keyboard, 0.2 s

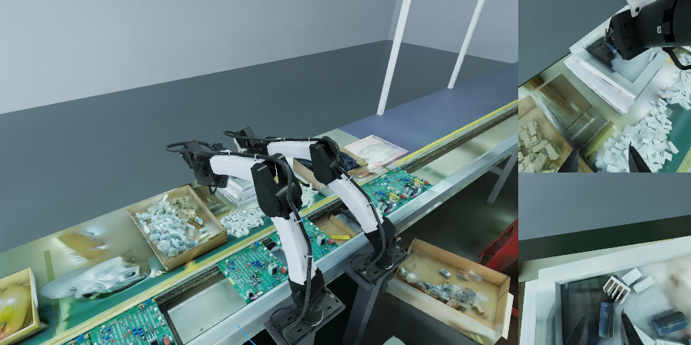R -86 701 1105, -37 63 68, 89 5 45, 27. L -145 636 887, 11 67 74, 99 0 -15, 42. Camera 824, 0 56 83, 100 0 0

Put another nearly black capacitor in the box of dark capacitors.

R> d1 f7 w2 x1 L> f2 x1
